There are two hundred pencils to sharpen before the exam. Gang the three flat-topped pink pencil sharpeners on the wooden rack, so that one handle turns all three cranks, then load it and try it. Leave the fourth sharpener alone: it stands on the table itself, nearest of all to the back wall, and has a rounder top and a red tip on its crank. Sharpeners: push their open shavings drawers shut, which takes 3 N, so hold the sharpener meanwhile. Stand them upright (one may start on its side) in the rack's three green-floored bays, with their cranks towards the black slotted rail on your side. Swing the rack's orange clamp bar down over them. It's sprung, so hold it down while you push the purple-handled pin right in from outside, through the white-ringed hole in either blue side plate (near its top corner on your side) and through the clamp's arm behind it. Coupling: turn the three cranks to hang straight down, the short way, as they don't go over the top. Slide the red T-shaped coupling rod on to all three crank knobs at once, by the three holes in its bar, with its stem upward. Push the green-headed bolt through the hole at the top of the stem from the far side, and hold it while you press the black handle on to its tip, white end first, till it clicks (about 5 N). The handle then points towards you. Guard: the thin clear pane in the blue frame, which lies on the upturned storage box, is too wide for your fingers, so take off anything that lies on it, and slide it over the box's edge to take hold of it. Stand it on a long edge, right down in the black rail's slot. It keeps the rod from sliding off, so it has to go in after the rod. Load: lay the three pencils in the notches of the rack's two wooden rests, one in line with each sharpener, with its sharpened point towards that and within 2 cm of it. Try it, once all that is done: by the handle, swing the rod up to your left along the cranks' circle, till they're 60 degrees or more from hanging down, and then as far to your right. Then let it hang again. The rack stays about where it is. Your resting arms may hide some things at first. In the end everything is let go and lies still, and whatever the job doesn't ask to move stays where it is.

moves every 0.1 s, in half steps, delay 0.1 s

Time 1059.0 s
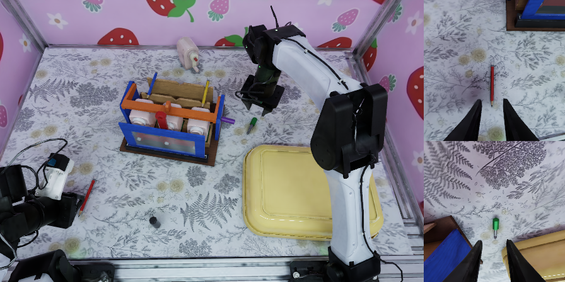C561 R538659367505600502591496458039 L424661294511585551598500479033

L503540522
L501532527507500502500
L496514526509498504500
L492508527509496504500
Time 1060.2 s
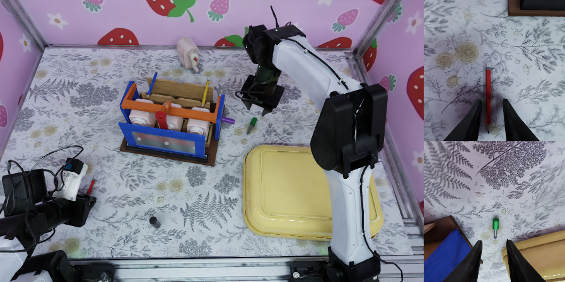C561 R538659367505600502591496458039 L425674297513585551597499477033

L493498512505496503500
L495496512505496503500
L494498510
L494498508
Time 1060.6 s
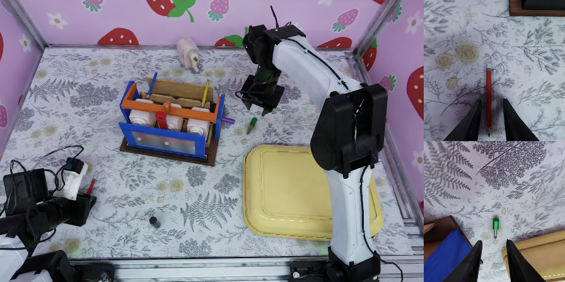C561 R538659367505600502591496458039 L425674298512585551597499478033

L495498505
L497500503
hold
hold
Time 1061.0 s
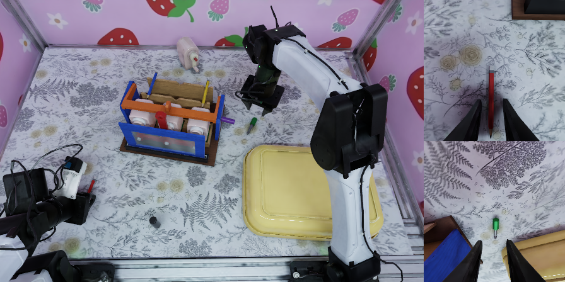C561 R538659367505600502591496458039 L424674298511584553598501479033

L502500500498500500467
L502502500498502500467
L502502500498502500487
L500500498500500500494
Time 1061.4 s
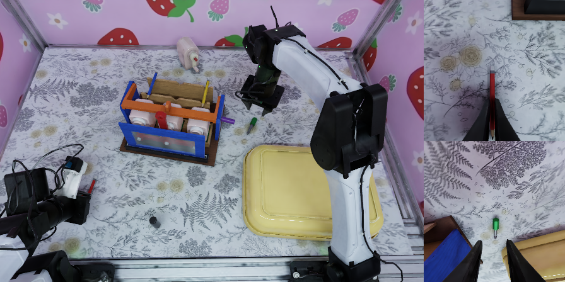C561 R538659367505600502591496458039 L424674299511584553598501479006

L500500498498500500494
L499500496498500500494
L500500498
L500500498
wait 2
L500484498
L500466500
L502438518
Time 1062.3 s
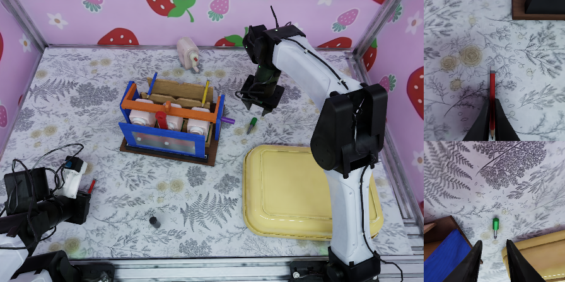C561 R538659367505600502591496458039 L424673298511585551598501479006

L506416540
L510402572
L513404585
L515410591
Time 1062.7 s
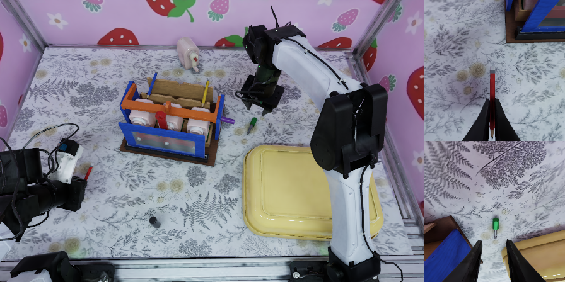C561 R538659367505600502591496458039 L426660305511585552597502477006

L518410595501494498494
L521410598504494499494
L526408603506494499494
L534418601504494499494
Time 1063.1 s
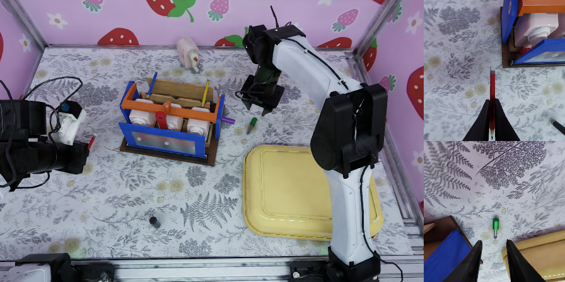C561 R538659367505600502591496458039 L430645323511586550597501476006

L540424599504494499494
L543440588501494498494
L543452578501492498494
L540462568501492498494
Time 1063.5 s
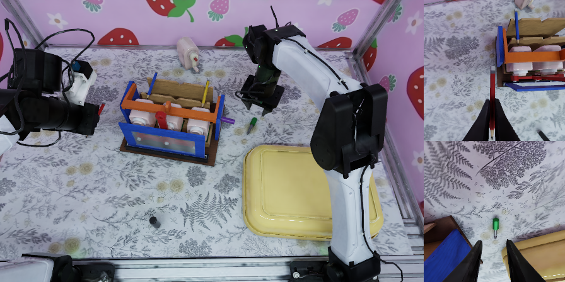C561 R538659367505600502591496458039 L437636337512585551597501476006

L545468565502494500494
L550472566502494500494
L552476567504494499494
L558486566504494499494
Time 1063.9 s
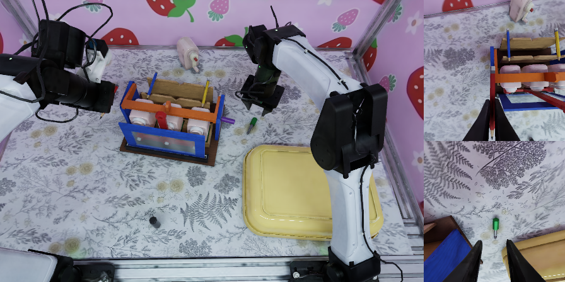C561 R538659367505600502591496458039 L445631348512585551597500476006

L559492563504494499494
L561496561504494499494
L564504558503494497494
L566510556503492497494
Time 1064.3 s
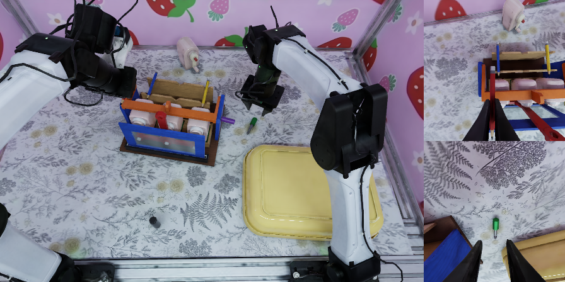C561 R538659367505600502591496458039 L455632357512586550597501477006

L568514555504494499494
L571520552504494499494
L570524548506494499494
L568528547506492499494
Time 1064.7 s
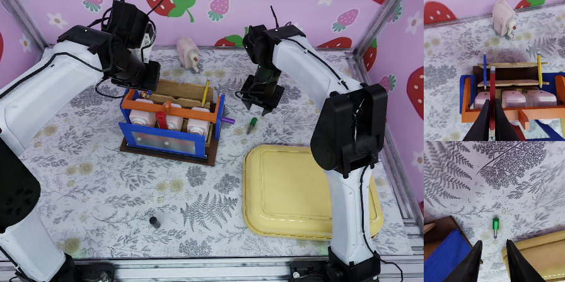C561 R538659367505600502591496458039 L467636364512586550597500477006

L565530545506494499494
L559526545507494496494
L549522539509494496494
L540516535509494496494
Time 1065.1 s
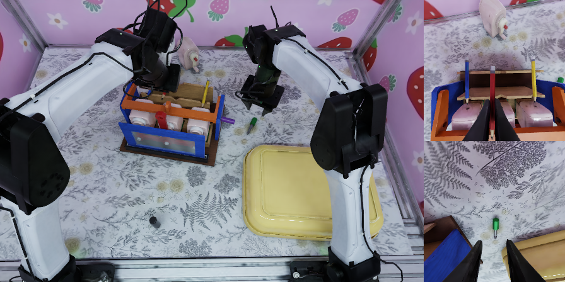C561 R538659367505600502591496458039 L477642368511587548597501477006

L527504532510494498494
L520506530510494498494
L515508525510496498494
L514514523510496498494
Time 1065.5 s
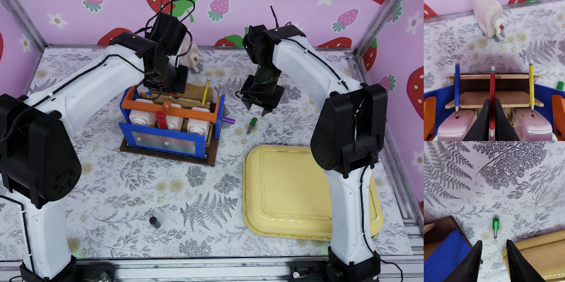C561 R538659367505600502591496458039 L480645370510587549598501479006

L516518521508498498494
L515524517506498499494
L512528514
L507530513
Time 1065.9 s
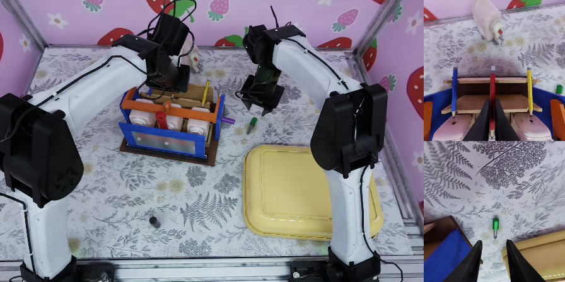C561 R538659367505600502591496458039 L482646371511585551598500479006

L505530511
L505526511
L505520511
L505514511
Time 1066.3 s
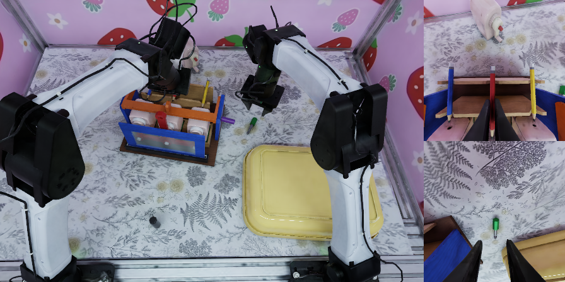C561 R538659367505600502591496458039 L482648371511586551598500479006

L505512511
L504514509
L504514509
L504514507
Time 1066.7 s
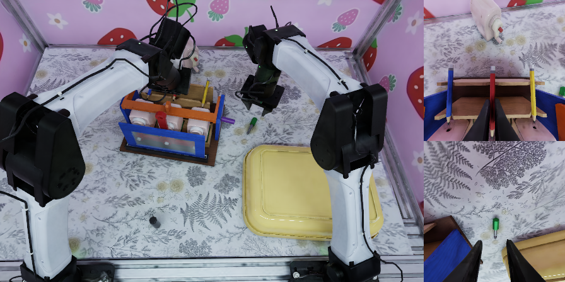C561 R538659367505600502591496458039 L482649372511585552598500479006

L503508505
L503502503
hold
hold
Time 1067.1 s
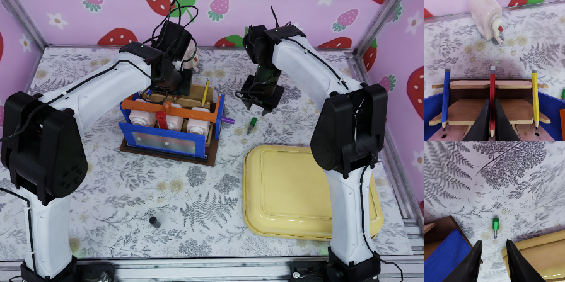C561 R538659367505600502591496458039 L483650373510585552598500480006

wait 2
L498504500
L497508503
L495512505
L494516508
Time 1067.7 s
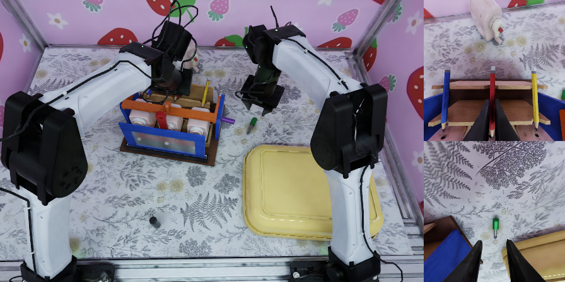C561 R538659367505600502591496458039 L483650373511584553598500480006

L493514506
L493512504
L494508501
L494504501
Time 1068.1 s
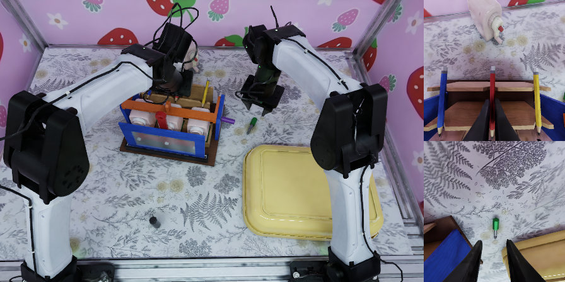C561 R538659367505600502591496458039 L483652373511584553598500480006

L494504501
L494504501
L496504501498500500528
L498504500498500500528
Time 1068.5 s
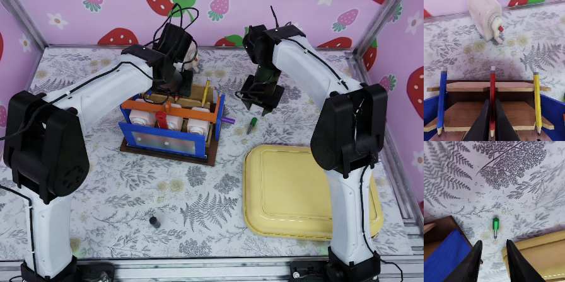C561 R538659367505600502591496458039 L483652373511584553598500480010

L498504500498500500520
hold
hold
L498496500
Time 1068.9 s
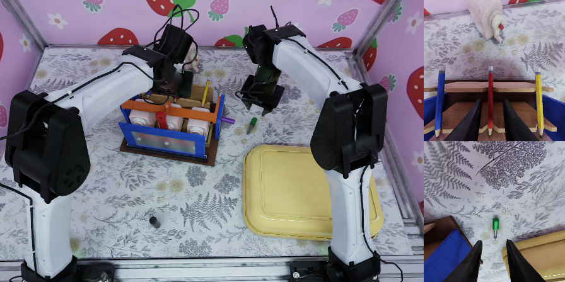C561 R538659367505600502591496458039 L483653373510585552598500480033

L501478496
L504460491
L508430483
L513404476503502495500
L525378459502500491500
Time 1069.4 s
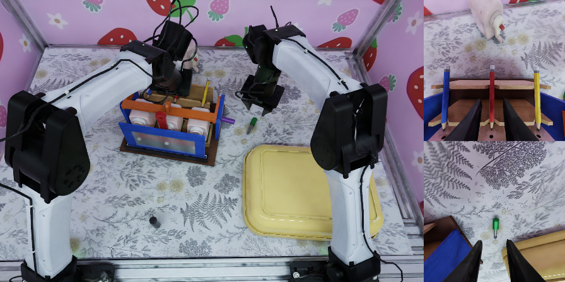C561 R538659367505600502591496458039 L482649373509586550598501480033

L536356439501500487500
L536372447503500487500
L539368434500498484500
L536374423496496483500
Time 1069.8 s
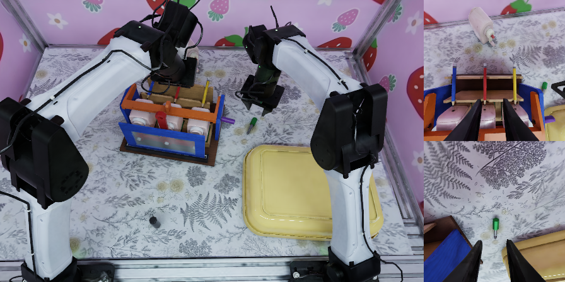C561 R538659367505600502591496458039 L487636368513585550598498479033

L537374404491496482500
L541370386488496478500
L531388379484496479500
L519406382483494482500
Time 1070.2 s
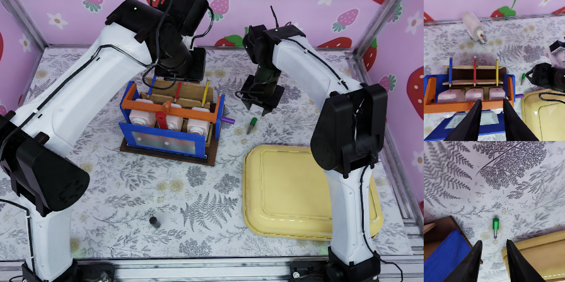C561 R538659367505600502591496458039 L494621358519586547597490480033

L509426388482494484500
L505446389480494485505
L504454386479494483505
L501460384479494483500
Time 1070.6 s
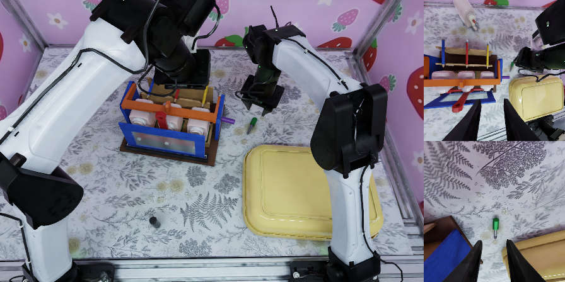C561 R538659367505600502591496458039 L497613343524589539597482482036

L497476383475494484500
L494488388476494486500
L492502388472494487500
L489510393472494488500
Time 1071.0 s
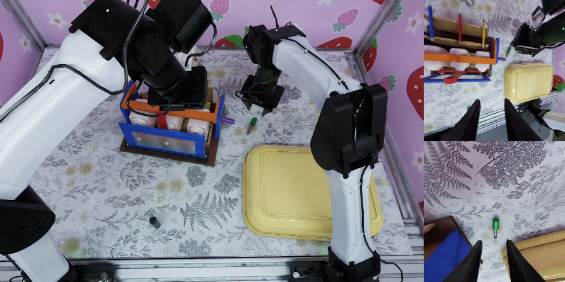C561 R538659367505600502591496458039 L496612328528592528596475487037

L486514398472494488500
L486518403472494488500
L486522411473494490505
L485526415473494490505
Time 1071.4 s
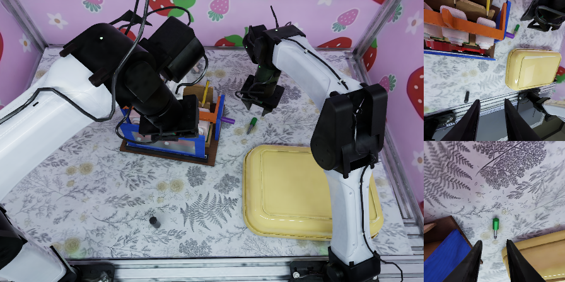C561 R538659367505600502591496458039 L492618313528595512596472495039

L483532418473494492500
L476538423472492495500
L474540428472490497500
L473540435470490497500
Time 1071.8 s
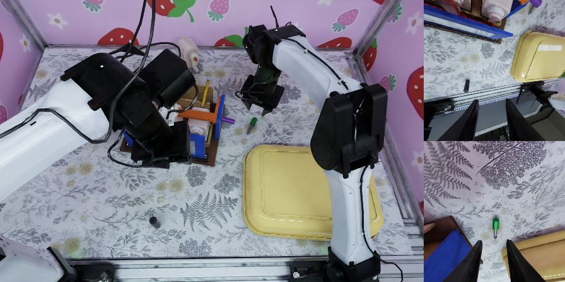C561 R538659367505600502591496458039 L489626303527596499596473501041

L468544440469490502500
L463546445468490504500
L465540453470490504500
L461542458469488508500
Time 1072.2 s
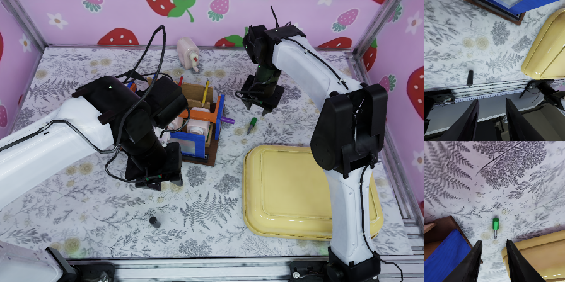C561 R538659367505600502591496458039 L483636296523596484597478509041

L462540464469490508500
L463540468469490510500
L466538472470492512500
L471530474472496511500
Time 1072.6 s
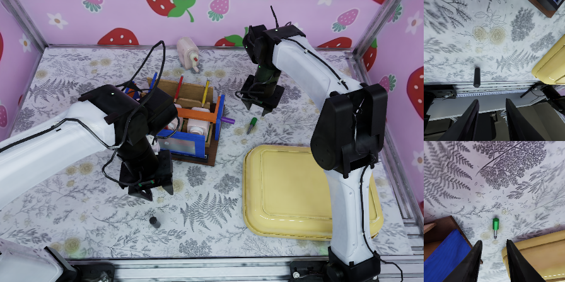C561 R538659367505600502591496458039 L478643294521594473597484518041

L473522476476496510500
L473516474478498510500
L474510471480498509500
L477508473482498509500
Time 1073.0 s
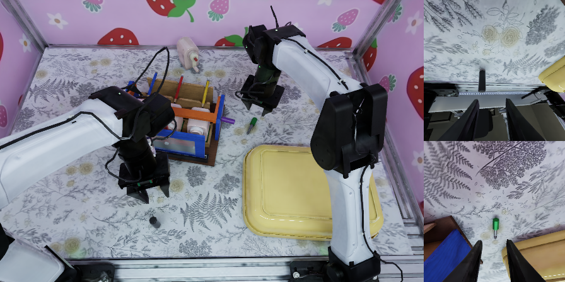C561 R538659367505600502591496458039 L476647294518592466597489522041

L477508473479498507500
L477508473480498509500
L476508471480498509500
L480502472481500507500
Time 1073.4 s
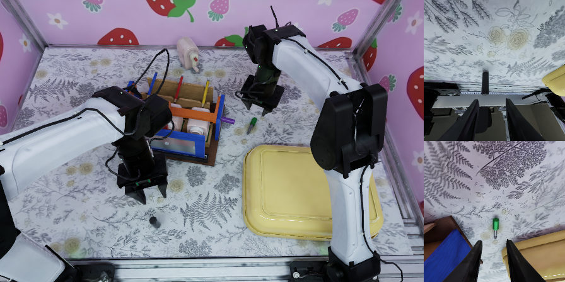C561 R538659367505600502591496458039 L474650294516591462597492523041

L482498471485500506500
L487494472487500505500
L489492472487500505500
L489492472489500505500
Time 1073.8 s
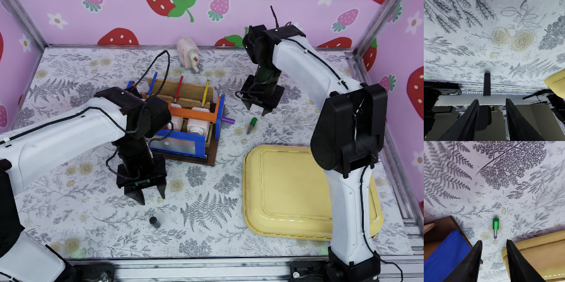C561 R538659367505600502591496458039 L473651294516590460597494524041

L489492472489500505500
L490492476489500505500
L494492483492500502500
L498494490
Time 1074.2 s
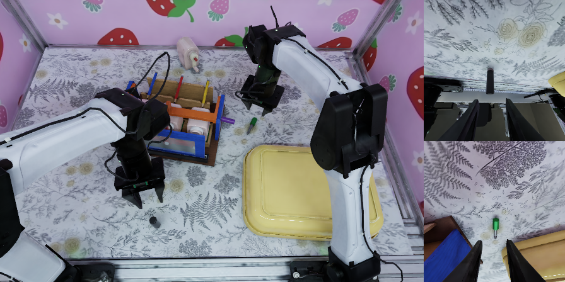C561 R538659367505600502591496458039 L472650292514589457597497524041

L499496496
hold
hold
hold
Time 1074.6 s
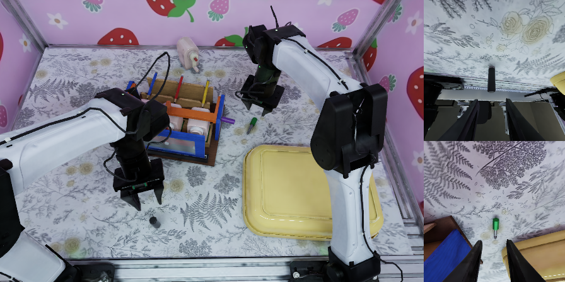C561 R538659367505600502591496458039 L472650291513588455597498524041

hold
R500516498 L503512489
R499534496 L506526476
R499550494 L507540471
R500550498 L515540478505500497500
R497540505 L518538489509498496500
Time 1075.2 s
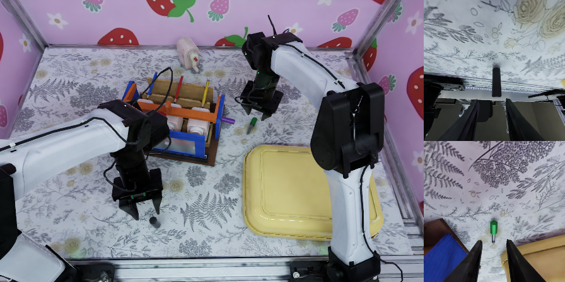C561 R539664365506600500591495458039 L471654286511587452597500523041

R496526509 L519526501509496496500
R498526507 L517522504509496496500
R497524505 L518518506509496496500
R498528500 L515518500507496496500
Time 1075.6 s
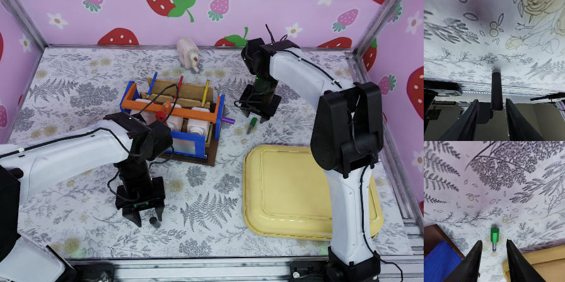C561 R538668366505600502591496458039 L471659283512587453598499522041

R500528500 L515518500506496499500
R500528500 L513516503506496499500
R500524498 L512512505506496499500
R500526498 L511512503505496497500
